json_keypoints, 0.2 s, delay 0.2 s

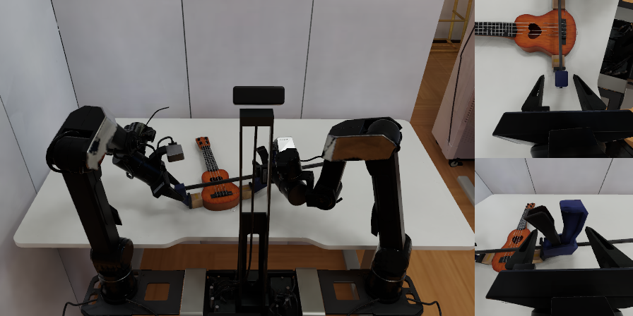R 268 -57 109, 94 26 -21, 25 -97 -6, 89. L 200 191 61, 17 -64 -75, -96 -28 2, 59. Camera -661 37 822, 80 0 -60, 0 -100 0
{"right": {"points": [154.4, -88.3, 134.5, 253.7, -4.6, 112.4, 281.3, -109.4, 106.3]}, "left": {"points": [178.9, 268.1, 150.5, 162.0, 180.3, 61.3, 237.7, 202.5, 59.9]}}

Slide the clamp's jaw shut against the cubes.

{"right": {"points": [120.6, -101.9, 158.4, 219.1, -17.4, 133.7, 247.6, -123.9, 129.6]}, "left": {"points": [183.1, 274.6, 194.2, 165.1, 186.5, 105.4, 241.7, 208.4, 103.8]}}
